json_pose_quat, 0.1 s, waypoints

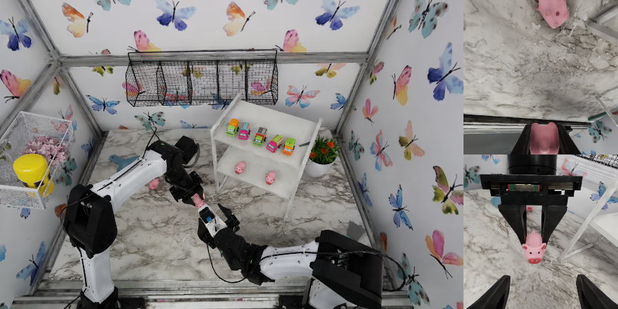R 244 2 150, 85 45 -26, 51 -82 27, 68. L 303 51 133, -13 -36 -92, 56 -79 23, 23. Camera -122 -61 893, 63 -1 -77, -1 -100 0
{"right": {"position": [0.244, 0.002, 0.150], "rotation": [0.062, -0.736, -0.298, -0.605], "gripper": 0.068}, "left": {"position": [0.303, 0.051, 0.133], "rotation": [0.156, 0.940, 0.281, -0.116], "gripper": 0.023}}

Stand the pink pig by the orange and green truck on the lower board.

{"right": {"position": [0.237, 0.010, 0.145], "rotation": [0.075, -0.735, -0.306, -0.601], "gripper": 0.069}, "left": {"position": [0.307, 0.051, 0.132], "rotation": [0.158, 0.941, 0.278, -0.111], "gripper": 0.020}}
